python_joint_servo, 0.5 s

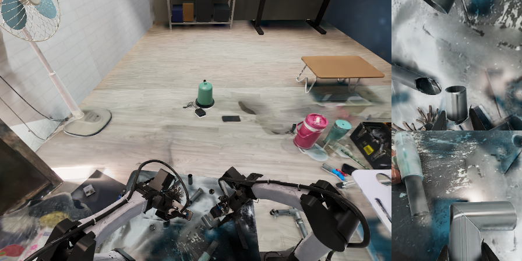R joints 38 97 52 -38 -44 -79, 156 -37 52, -36 61 -71, 86 51 0, 29. L joints -31 78 43 -38 21 85, 200 120 60, 6 -45 -89, -86 42 -27, 19. Camera -84 55 848, 68 -2 -73, -3 -100 0
right.servo_j([0.667, 1.692, 0.908, -0.662, -0.767, -1.381])
right.gripper.move(0.029)
left.servo_j([-0.540, 1.355, 0.744, -0.663, 0.365, 1.488])
left.gripper.move(0.019)

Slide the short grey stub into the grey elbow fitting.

right.gripper.move(0.000)
left.servo_j([-0.605, 1.534, 0.843, -0.520, 0.508, 1.843])
left.gripper.move(0.008)
